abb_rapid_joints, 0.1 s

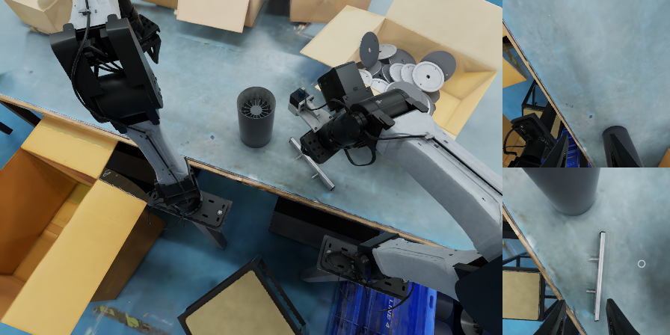R joints 44 75 59 -54 -6 -15, 198 -20 142, 18 31 -93, 86 -51 -1, 40. L joints 38 98 98 -90 2 -32, 242 410 201, 2 -3 -100, 94 -34 3, 39. Camera -127 4 703, 37 14 -92, 34 -94 -1
T_ROB_R: MoveAbsJ [43.6,74.6,59.2,-54.1,-5.5,-14.7], vmax, fine, tool0;
T_ROB_R: g_MoveTo 40.1;
T_ROB_L: MoveAbsJ [37.8,98.0,98.0,-90.2,2.2,-32.2], vmax, fine, tool0;
T_ROB_L: g_MoveTo 39.3;

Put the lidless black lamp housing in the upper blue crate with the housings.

T_ROB_R: MoveAbsJ [50.0,87.4,79.1,-67.8,-1.9,-7.9], vmax, fine, tool0;
T_ROB_R: g_MoveTo 40.2;
